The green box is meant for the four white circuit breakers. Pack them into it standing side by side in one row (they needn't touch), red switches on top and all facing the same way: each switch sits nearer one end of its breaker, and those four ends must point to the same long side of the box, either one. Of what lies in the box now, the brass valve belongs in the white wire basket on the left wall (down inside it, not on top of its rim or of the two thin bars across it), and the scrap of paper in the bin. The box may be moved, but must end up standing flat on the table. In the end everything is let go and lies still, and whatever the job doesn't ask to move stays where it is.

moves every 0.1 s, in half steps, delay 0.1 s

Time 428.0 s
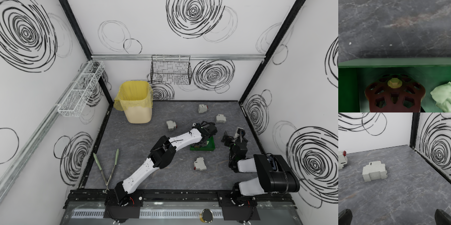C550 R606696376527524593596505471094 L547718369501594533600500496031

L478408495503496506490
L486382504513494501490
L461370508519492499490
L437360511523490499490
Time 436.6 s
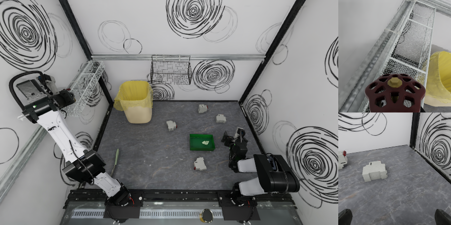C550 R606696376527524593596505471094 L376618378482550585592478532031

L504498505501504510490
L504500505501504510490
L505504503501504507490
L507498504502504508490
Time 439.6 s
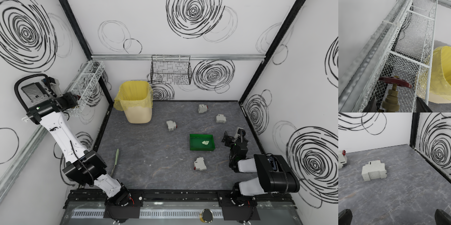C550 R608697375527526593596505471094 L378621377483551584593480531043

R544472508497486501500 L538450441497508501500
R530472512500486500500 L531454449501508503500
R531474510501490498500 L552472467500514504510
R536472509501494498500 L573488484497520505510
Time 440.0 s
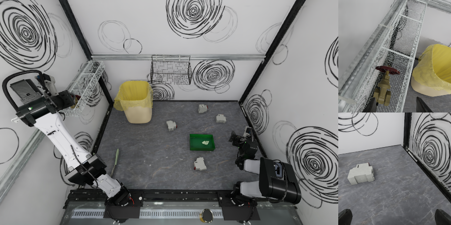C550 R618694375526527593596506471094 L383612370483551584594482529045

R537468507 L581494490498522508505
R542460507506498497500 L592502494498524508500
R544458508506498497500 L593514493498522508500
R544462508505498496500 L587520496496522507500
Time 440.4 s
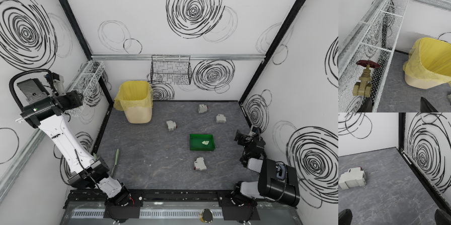C550 R626691375527527592595506470094 L395611368491552585597485520053

R527468508505498496500 L579522498497520510500
R507478508504494497500 L572522501500520512500
R496488507501494498500 L571526503500518512500
R497488505 L571524505502518513500
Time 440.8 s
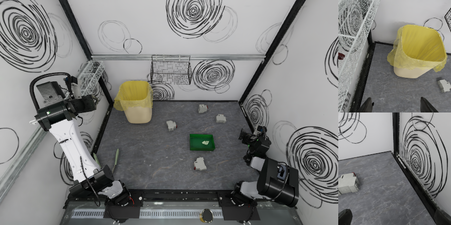C550 R630688375529525593595506469094 L410616368501556583599486508053

R499486506 L570520507504518514500
R499484506 L565522506502518513500
R501484507 L567526507502518513500
R501486503 L567528507502518513500
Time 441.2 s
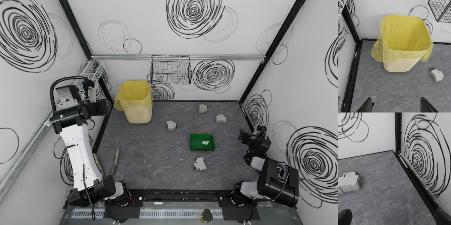C550 R630688376527526593595506471094 L424621368509558581599490496053

R499492502 L567530507503516511500
R500496500 L567528507503516511500
L566528509504516509500
L565528511504514509500
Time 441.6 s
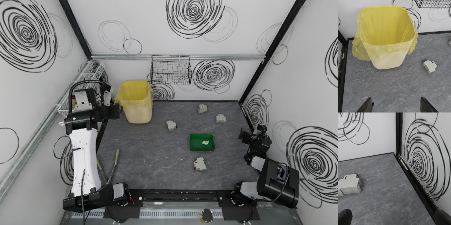C550 R630687376527524593596505471094 L438627368517560578598494483053

L565530511503514506500
L567530512503514506500
L567530512504514505500
L567530512504514505500
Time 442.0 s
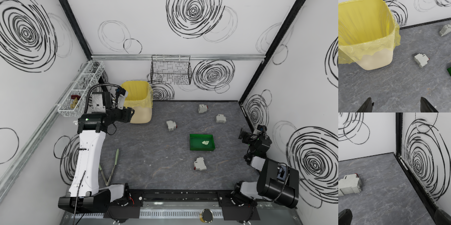C550 R630687376527524593596505471094 L451633368524563574596498471053

L569530511503514504500
L569528511503514504500
L570532514503514504500
L569540516501514503500
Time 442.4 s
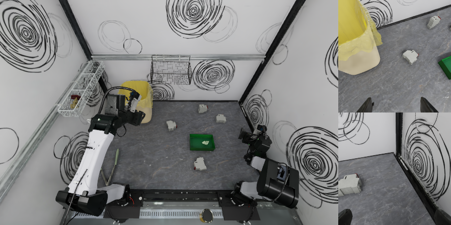C550 R630686376527524593596505471094 L464638367531565570591500459053

L570546518500514504500
L573548518498516503500
L574546519500516504500
L575546517500516504500
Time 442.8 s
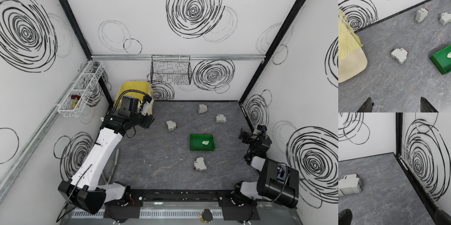C550 R630686376527524593596505471094 L476645367537567564585502448053

L575548517500516504500
L576548515498516503500
L574548516498516503500
L575550514498518503500
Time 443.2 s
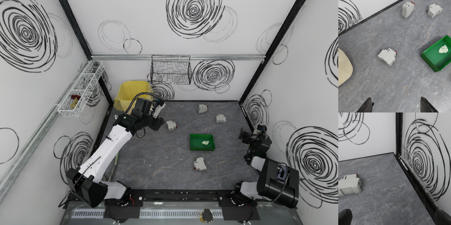C550 R630686376527524593596505471094 L489651368543570557579503438053

L576552512500518504500
L577552511500518504500
L579554510500520504500
L577554511499522506500
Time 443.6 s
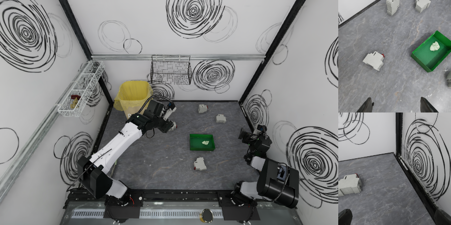C550 R630686376527524593596505471094 L502659368547573550571502430053

L576552512500522504500
L578546512500522504500
L583536512503524502500
L584530510504524500500
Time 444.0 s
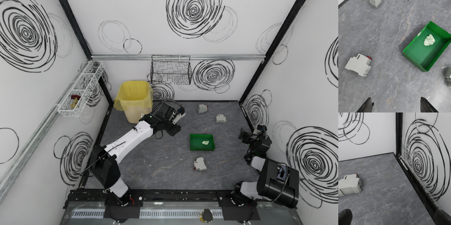C550 R630686376527524593596505471094 L513670368547578542563503423053

L583534507503524499500
L584538506500526500500
L584540506500526500500
L582542505499526502500
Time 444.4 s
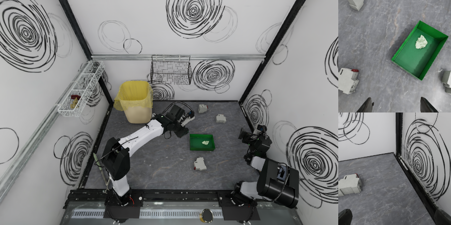C550 R630686376527524593596505471094 L525677369549580535554504416053

L581546502499526502500
L580546501497526501500
L579552498496528503500
L577554497494528503500
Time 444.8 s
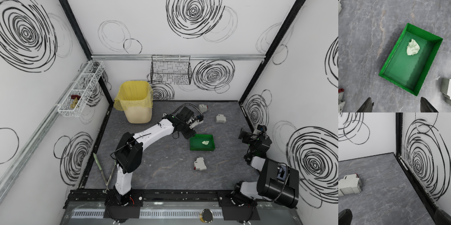C550 R630686376527524593596505471094 L537685369551582528543503410053

L572556494494526503500
L565560490493526505500
L555560487492524507500
L547554490492522507500
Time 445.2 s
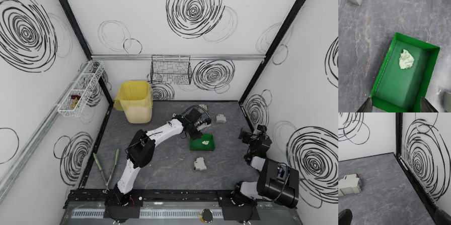C550 R630686376527524593596505471094 L549692371552583521533503405053

L538546489493518505500
L526538487493514505500
L520532488494512503500
L517530489494510503500
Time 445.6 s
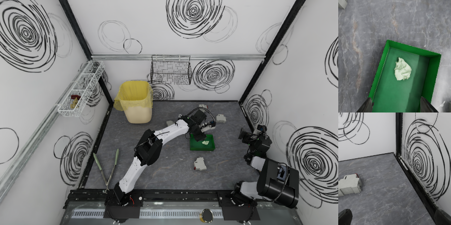C550 R630686376527524593596505471094 L556698371552584516526503403053

L517528491494510503500
L515530490494510503500
L513530489492508502500
L511530488492508502500
